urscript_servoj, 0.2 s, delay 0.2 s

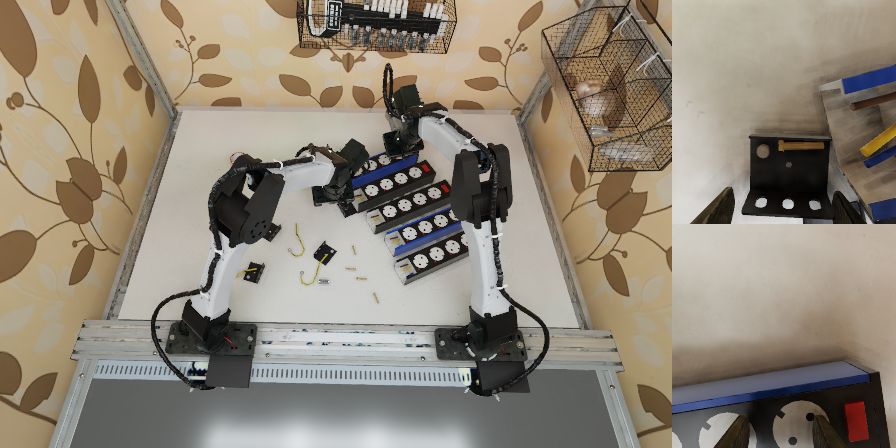R joints 17 136 116 -46 0 0, 534 -138 59, 38 12 -92, 30 -95 -1, 40. L joints -39 127 94 -42 -15 -47, 397 43 20, 34 7 -94, 18 -98 0, 62. Camera -184 17 884, 50 1 -87, 2 -100 0
servoj([0.3017, 2.3776, 2.0308, -0.8051, 0.0013, 0.0010]) # right
rq_move(147) # right
servoj([-0.6816, 2.2211, 1.6327, -0.7339, -0.2703, -0.8287]) # left
rq_move(86) # left

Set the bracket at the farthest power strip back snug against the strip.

servoj([0.3003, 2.3940, 2.0368, -0.8171, -0.0018, 0.0000]) # right
rq_move(148) # right
servoj([-0.6816, 2.2212, 1.6327, -0.7299, -0.2696, -0.8226]) # left
rq_move(148) # left
